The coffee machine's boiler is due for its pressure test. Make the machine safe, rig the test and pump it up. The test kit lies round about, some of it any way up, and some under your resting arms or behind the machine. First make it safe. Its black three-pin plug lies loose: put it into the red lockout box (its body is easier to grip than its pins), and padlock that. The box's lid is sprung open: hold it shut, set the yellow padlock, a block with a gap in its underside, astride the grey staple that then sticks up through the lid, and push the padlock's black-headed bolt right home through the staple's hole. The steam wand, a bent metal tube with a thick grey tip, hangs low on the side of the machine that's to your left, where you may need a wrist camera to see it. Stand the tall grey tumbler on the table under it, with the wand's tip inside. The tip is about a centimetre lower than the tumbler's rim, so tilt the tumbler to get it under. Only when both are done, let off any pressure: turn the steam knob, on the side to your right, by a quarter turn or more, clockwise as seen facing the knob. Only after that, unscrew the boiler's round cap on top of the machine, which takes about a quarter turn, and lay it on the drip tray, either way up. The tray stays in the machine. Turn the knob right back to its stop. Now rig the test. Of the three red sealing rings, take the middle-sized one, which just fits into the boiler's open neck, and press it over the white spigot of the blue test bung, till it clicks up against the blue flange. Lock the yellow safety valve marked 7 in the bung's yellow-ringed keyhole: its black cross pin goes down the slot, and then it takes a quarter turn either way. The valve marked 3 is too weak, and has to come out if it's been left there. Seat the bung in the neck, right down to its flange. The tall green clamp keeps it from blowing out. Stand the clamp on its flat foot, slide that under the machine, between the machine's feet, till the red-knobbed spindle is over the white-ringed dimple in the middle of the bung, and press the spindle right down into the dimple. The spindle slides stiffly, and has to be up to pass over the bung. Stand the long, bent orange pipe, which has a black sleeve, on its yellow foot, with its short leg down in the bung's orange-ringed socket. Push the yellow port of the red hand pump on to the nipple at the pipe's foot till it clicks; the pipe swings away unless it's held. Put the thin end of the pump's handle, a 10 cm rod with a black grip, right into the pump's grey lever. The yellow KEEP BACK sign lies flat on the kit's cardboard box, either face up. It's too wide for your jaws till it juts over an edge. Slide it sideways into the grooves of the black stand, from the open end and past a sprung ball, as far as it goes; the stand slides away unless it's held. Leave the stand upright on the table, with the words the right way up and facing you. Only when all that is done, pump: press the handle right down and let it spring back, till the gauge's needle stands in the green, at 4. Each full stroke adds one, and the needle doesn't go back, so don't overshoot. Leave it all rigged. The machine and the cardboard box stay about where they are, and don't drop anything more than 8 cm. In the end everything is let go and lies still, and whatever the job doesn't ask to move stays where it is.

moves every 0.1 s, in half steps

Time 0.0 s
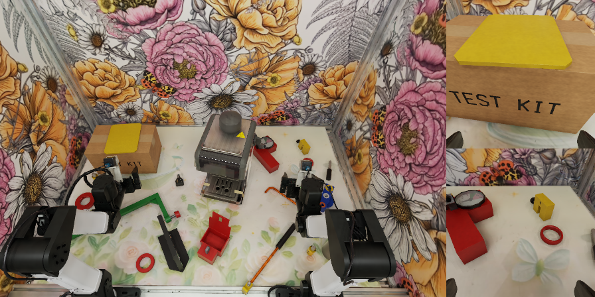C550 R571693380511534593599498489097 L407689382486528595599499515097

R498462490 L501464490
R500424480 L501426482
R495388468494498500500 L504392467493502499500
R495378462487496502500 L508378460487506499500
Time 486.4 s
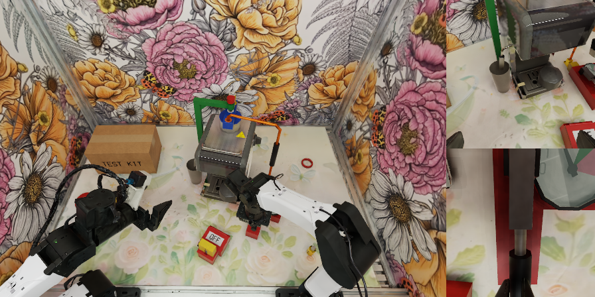C550 R528700337510599511593494464012 L455654337552541575582499443095

R504520487494498494500
R504520487494498494500
R504520487494498494500
R505496491503500500500
R507474496511502508500
R510452507517506514500
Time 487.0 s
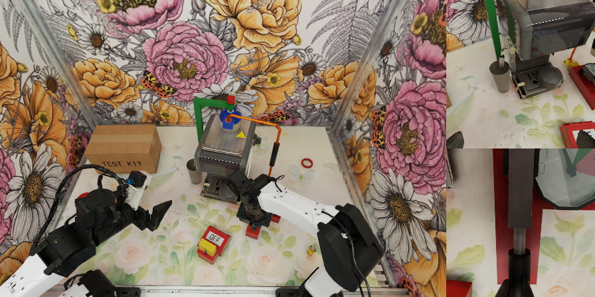C550 R528699337509599514593496465012 L455654337552541575582499443095

R512434517522508518500
R513426529523512519500
R515426536523514519500
R512442531517512514500
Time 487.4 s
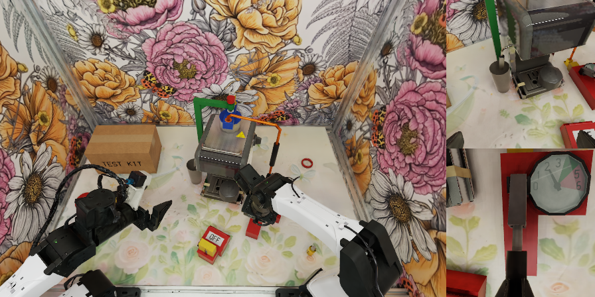C550 R530691340502597523591508460012 L455654337552541575582499443095

R505460521511506508500
R503474511507504504500
R500478508507502504500
R502478510507502504500
R502478510507502504500
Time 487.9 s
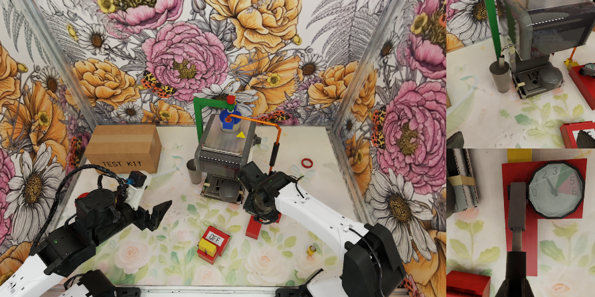C550 R530689340501597524591510459012 L455654337552541575582499443095

R500480508507502504500
R500482508506502503500
R500490506
R500496503
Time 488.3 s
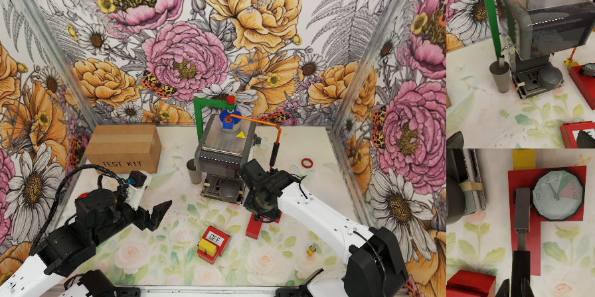C550 R530687341499596527590513459012 L455654337552541575582499443095

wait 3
R497516492494498494500
R494532483489494492500
R491548475484490488500
R491560469481488485500
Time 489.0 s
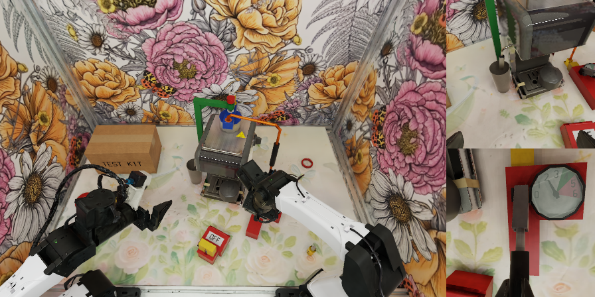C550 R529689340501597524591509460012 L455654337552541575582499443095

R491568466478488482500
R494570469476490482500
R495574473474492481500
R498574476474494481500
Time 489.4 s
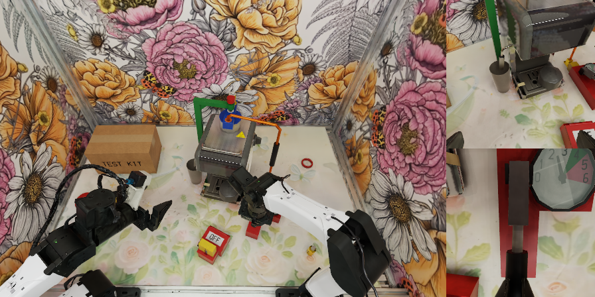C550 R528696338507598516593499463012 L455654337552541575582499443095

R500556480481496485500
R501538484487496490500
R501522487493498496500
R501518490494498497500
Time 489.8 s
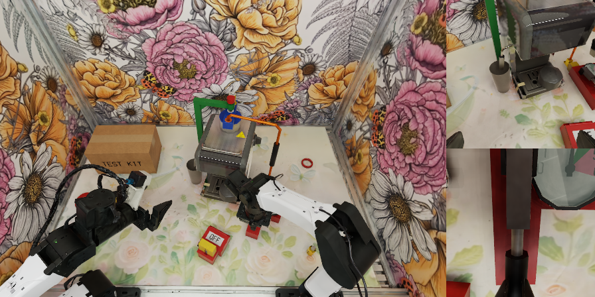C550 R528701337511599511593493465012 L455654337552541575582499443095

R501518490494498497500
R501518490494498497500
R503496494503500503500
R504472498512502511500
R507448507519506515500
R510430518523508519500
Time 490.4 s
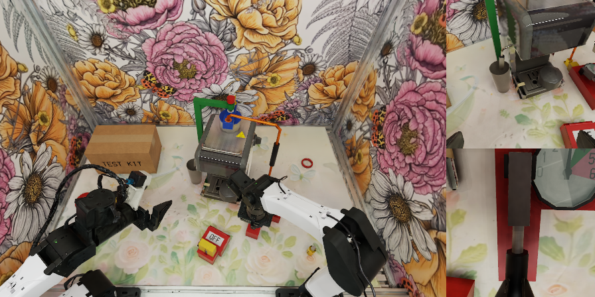C550 R528697337507598517593499464012 L455654337552541575582499443095

R512428525523510519500
R515428534523514519500
R509446525516510515500
R505464515510506510500
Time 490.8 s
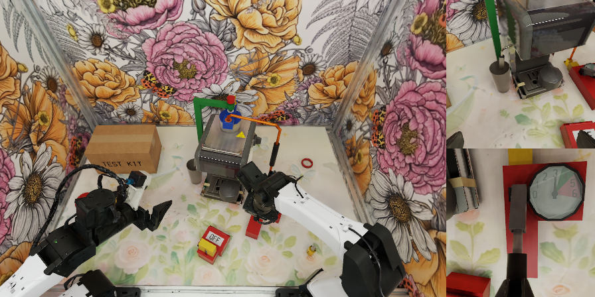C550 R530689341501597525591509459012 L455654337552541575582499443095

R502478507504502504500
R499482504
R499482504
R500482506503502506500
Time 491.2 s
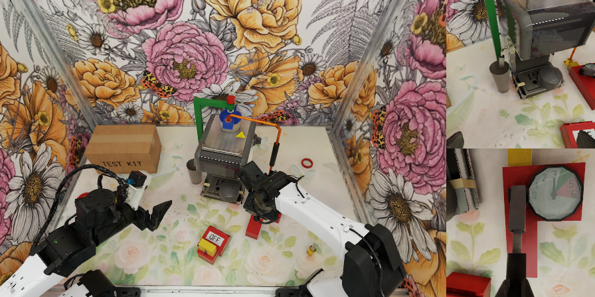C550 R530689341501597526591510459012 L455654337552541575582499443095

R499482504503502506500
R500486503
R499490501
R499496501
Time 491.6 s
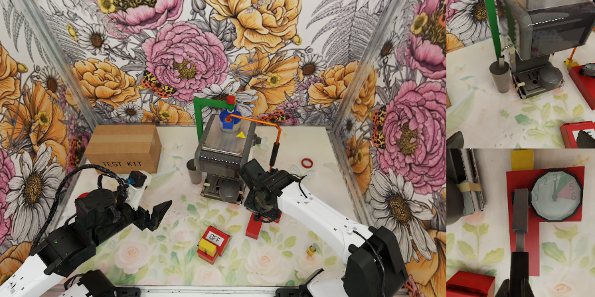C550 R530687342499596527590512459012 L455654337552541575582499443095

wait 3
R497516492496496496500
R493532482491492492500
R490546473484490488500
R489562468480488483500
